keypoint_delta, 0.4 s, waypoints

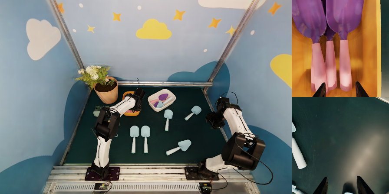R 476 739 394, 6 99 14, 42 10 -90, 44. L -69 797 565, -11 91 41, 99 13 -1, 42. Camera 872, 2 76 65, 100 -3 0

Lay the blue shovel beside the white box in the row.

R479516544509501498512498509 L459449467515501496505510487
